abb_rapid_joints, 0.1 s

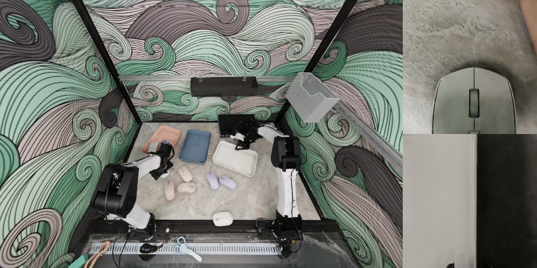R joints 5 140 111 -60 -30 -59, 467 -191 29, 1 51 -86, 89 -39 -22, 22. L joints -9 94 48 -34 -17 -56, 296 303 32, 22 26 -94, 74 -67 -1, 82. Camera -60 56 796, 65 0 -76, 0 -100 0
T_ROB_R: MoveAbsJ [4.7,140.0,111.4,-59.8,-30.0,-59.5], vmax, fine, tool0;
T_ROB_R: g_MoveTo 22.0;
T_ROB_L: MoveAbsJ [-9.3,94.4,47.8,-33.9,-17.2,-56.2], vmax, fine, tool0;
T_ROB_L: g_MoveTo 81.5;

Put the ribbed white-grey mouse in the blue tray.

T_ROB_R: g_MoveTo 21.8;
T_ROB_L: MoveAbsJ [-8.9,96.5,46.9,-30.3,-16.7,-55.7], vmax, fine, tool0;
T_ROB_L: g_MoveTo 82.5;
